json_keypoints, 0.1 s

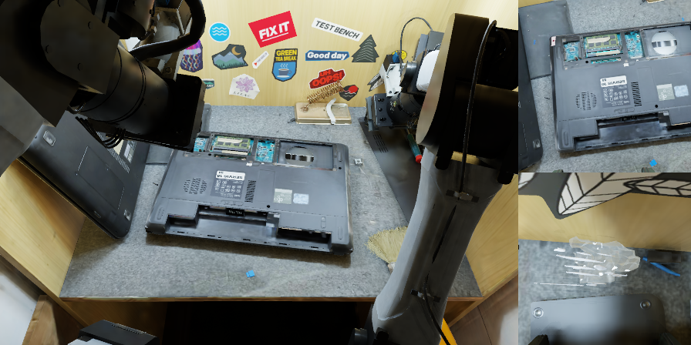R 510 -281 16, 55 5 -83, 8 -100 -1, 65. L 233 86 262, 58 -15 -80, -24 -97 0, 46. Camera -80 -2 550, 64 -1 -77, -1 -100 1
{"right": {"points": [443.7, -287.0, 116.5, 506.3, -238.8, 16.7, 513.0, -323.6, 16.2]}, "left": {"points": [163.5, 103.8, 358.0, 225.4, 54.3, 262.1, 241.1, 118.4, 261.9]}}

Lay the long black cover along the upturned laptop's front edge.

{"right": {"points": [441.2, -286.5, 129.4, 501.6, -235.7, 29.2, 511.6, -321.2, 28.9]}, "left": {"points": [163.5, 103.9, 357.8, 225.4, 54.4, 261.9, 241.1, 118.4, 261.6]}}
